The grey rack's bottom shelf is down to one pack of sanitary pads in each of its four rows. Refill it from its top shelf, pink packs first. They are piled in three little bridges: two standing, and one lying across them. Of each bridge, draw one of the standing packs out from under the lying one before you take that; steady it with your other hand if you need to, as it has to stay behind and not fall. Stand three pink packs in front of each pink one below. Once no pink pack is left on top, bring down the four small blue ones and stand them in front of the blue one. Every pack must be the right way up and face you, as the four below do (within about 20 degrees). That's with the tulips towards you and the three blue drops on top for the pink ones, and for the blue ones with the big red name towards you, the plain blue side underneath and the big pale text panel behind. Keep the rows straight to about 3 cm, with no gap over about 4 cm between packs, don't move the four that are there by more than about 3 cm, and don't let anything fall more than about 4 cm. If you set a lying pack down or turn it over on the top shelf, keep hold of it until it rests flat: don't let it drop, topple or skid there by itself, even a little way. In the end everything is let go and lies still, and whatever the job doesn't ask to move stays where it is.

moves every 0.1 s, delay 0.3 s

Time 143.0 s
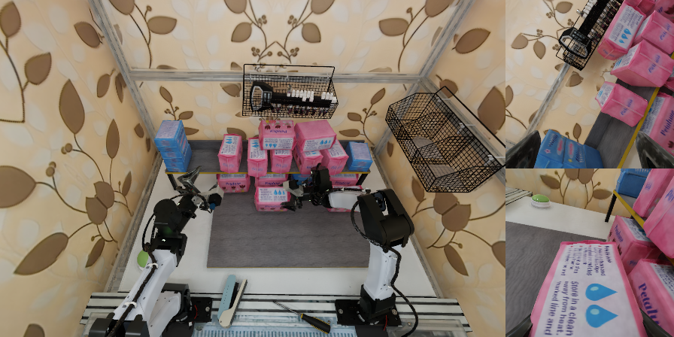C549 R524696380404526506501480598070 L464650370544491589547587486092

R500505500500500500524 L506502501498499496500
R499509500500500500524 L512505503495497492500
R500508500500500500521 L518508506492494487500
R500507500 L521512508490492484500
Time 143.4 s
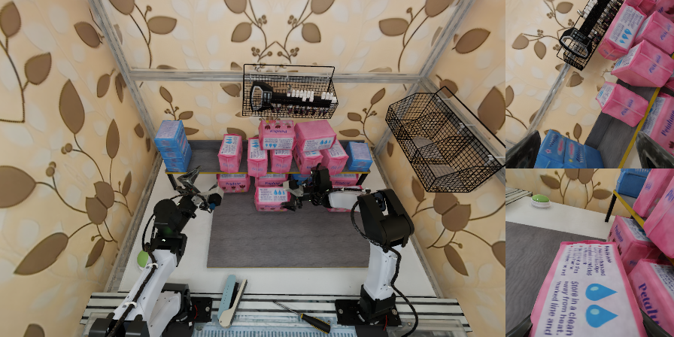C549 R524697380404526506501480598070 L464650370544491589547587486092

R500506500 L518514510489490482500
R500506500 L514513511489487481500
R500498499 L513511511489487480500
R501490499 L513508511490486480500
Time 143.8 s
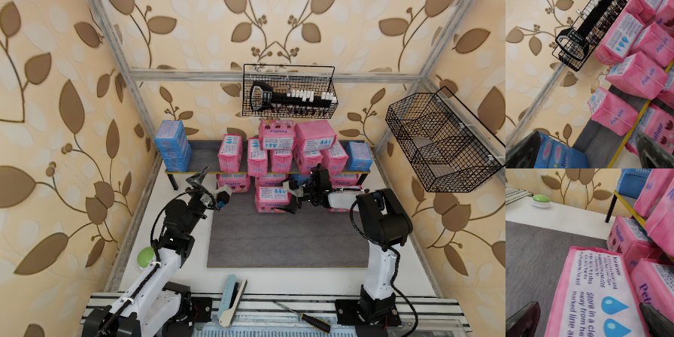C549 R524697380403525505500480598092 L472652371541492591556581481092

R501476499 L513507510491486480500
R501463499 L514507510491486479500
R501450500499505500500 L513507509491487480500
R501443502499509500500 L512507508492488481500
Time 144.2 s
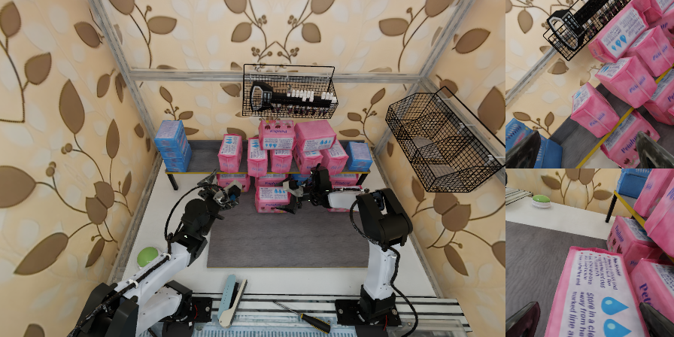C549 R524697380403526505500480598092 L479657373532498595570568478092

R501452502498511500500 L509505506494490485500
R501457510495516499460 L511508505493491485500
R502460517493521499460 L514509505492491485500
R501467516495519499460 L512509504493493487500
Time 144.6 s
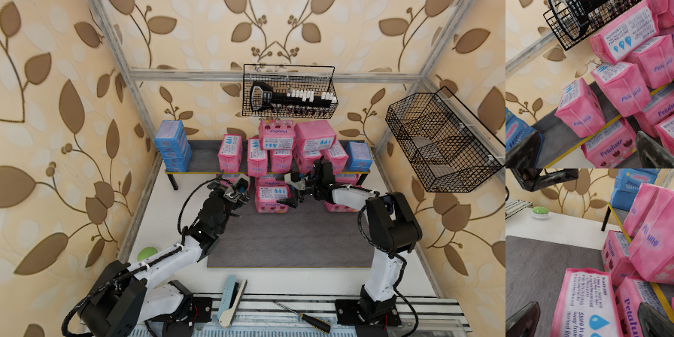C549 R524684381403524507503481598092 L485659376522502598583553480092

R501461519496521499460 L514514504491492487500
R501455523497524500460 L515519505489492487500
R501462520498521500475 L514518503490494491500
R501461520497522500493 L515521503489493490500
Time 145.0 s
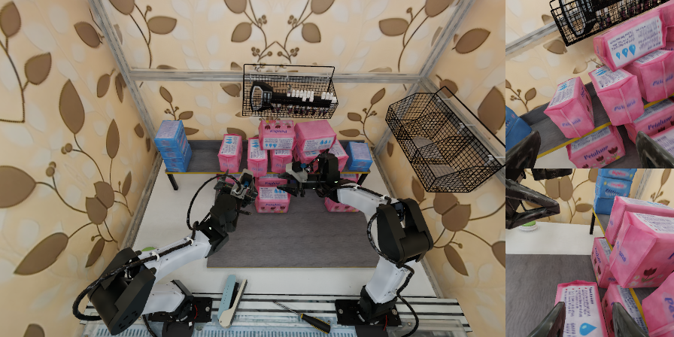C549 R524675383405525518516488598035 L490659378515504599591539484092

R500462521496525501500 L516522503488492489500
R496462523495528501500 L522524506487492487500
R493460522496530502500 L522527506486491486500
R492461522497531503500 L519529507486491487500
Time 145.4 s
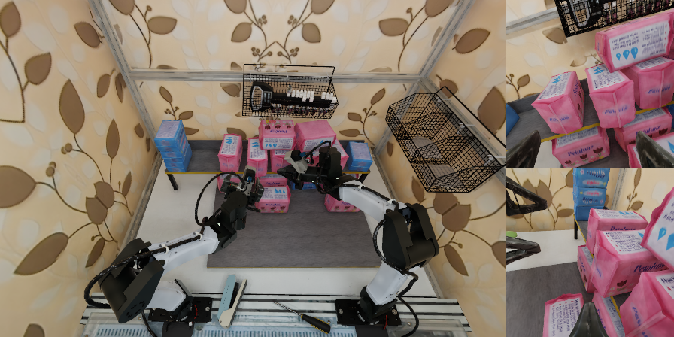C549 R523664389410526534534494594000 L496660380509509599597523489092

R495465521498530503500 L516528507487492489500
R499470519499527502500 L511527505488493492500
R503474519500523502500 L507525504490495496500
R504478519501519502500 L504522504492497499500
